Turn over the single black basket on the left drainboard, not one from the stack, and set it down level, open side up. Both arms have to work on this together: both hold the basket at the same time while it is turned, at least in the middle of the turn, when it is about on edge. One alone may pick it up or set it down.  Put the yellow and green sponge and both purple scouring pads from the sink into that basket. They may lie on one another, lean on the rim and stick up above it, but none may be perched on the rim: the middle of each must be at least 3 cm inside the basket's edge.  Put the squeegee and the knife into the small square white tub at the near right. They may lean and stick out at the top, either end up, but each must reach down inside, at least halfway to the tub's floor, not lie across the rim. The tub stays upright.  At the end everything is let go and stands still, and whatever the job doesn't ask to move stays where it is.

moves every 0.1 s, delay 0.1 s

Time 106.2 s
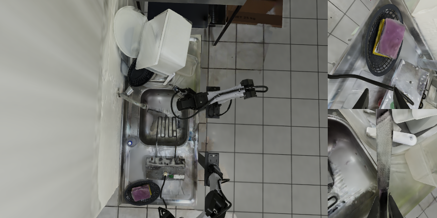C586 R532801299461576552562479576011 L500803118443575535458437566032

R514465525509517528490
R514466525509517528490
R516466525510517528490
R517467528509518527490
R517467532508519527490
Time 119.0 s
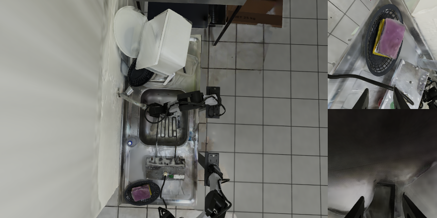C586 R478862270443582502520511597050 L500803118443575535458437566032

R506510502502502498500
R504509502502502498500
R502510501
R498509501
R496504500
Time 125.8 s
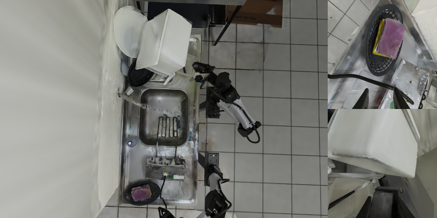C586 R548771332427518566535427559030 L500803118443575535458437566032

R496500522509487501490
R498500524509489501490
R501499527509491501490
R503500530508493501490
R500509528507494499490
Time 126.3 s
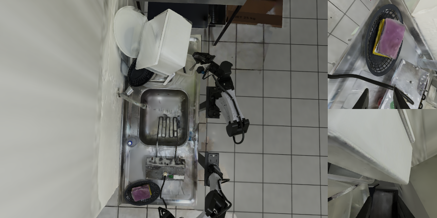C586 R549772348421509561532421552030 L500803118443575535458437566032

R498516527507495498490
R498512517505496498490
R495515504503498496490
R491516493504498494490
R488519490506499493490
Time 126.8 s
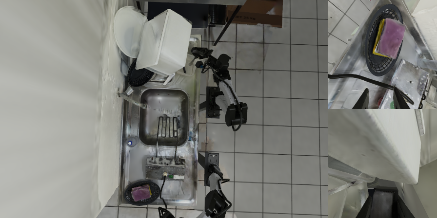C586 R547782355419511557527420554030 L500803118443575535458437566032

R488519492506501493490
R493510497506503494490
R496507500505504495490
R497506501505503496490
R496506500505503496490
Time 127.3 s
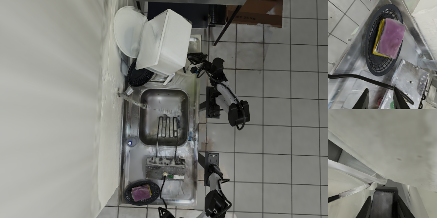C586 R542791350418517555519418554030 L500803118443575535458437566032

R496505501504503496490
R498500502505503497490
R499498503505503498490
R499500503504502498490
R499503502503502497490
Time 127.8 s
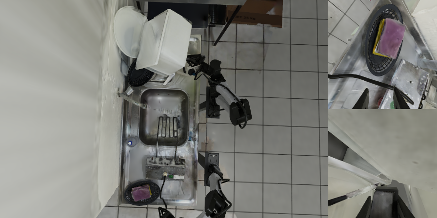C586 R539795349418518555517417553030 L500803118443575535458437566032

R499504501503502497490
R500504501503502497490
R501504502503502497530
R502502503503502498530
R502498504503502499524
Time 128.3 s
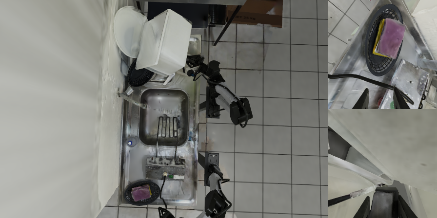C586 R538797348419520555515416553046 L500803118443575535458437566032

R501494504503502500500
R501492504504502500500
R500492503503501500500
R500493502
R500493502
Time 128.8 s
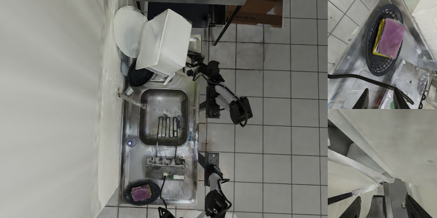C586 R539798348420521556514416552059 L500803118443575535458437566032

R499494502
R499494501
R499495501
R499495501
R499497501
R499498501
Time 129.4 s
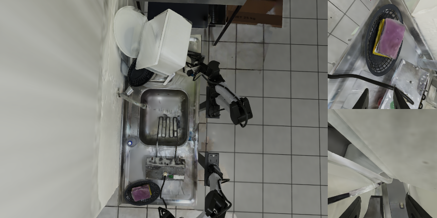C586 R539797349420520557515415550059 L500803118443575535458437566032

hold
hold
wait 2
R505498497
R509495494
R518485488
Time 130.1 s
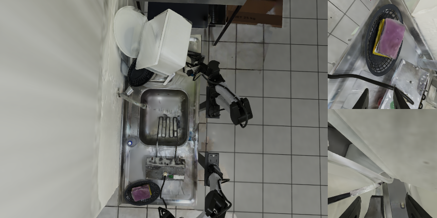C586 R540797348420522556514416552059 L500803118443575535458437566032

R524478483503500502500
R524467477504499502500
R520460473504497502500
R515454473505496502500
R512454473506496502500
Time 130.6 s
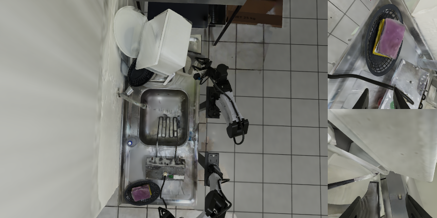C586 R550786339422522559516416553059 L500803118443575535458437566032

R508463478505496502500
R505473483504496502500
R502486490502497501500
R500494494502497501500
R500497497
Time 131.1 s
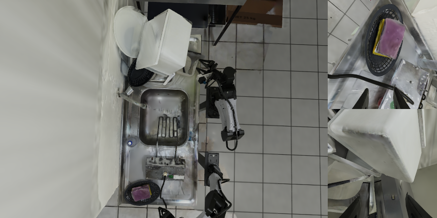C586 R553776333421520558516415550059 L500803118443575535458437566032

R500499498
hold
hold
hold
hold
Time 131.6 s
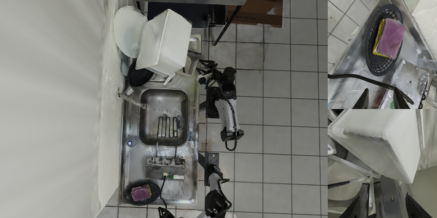C586 R553776332420519557515415550059 L500803118443575535458437566032

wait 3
R500502501
R500502501
R500503501
R500503500
R500503500
R500503500
R500503500
R500503500
R501502500
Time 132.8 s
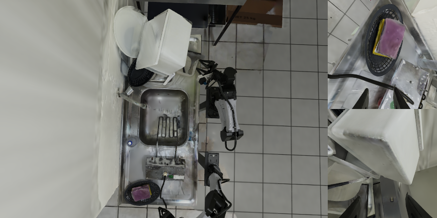C586 R553775332420518557515414549059 L500803118443575535458437566032

hold
hold
hold
hold
hold
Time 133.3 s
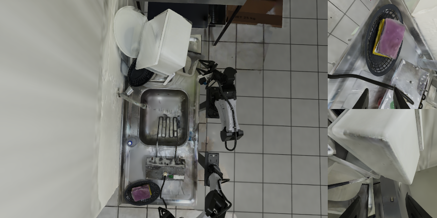C586 R553776332420518557515414549059 L500803118443575535458437566032

done
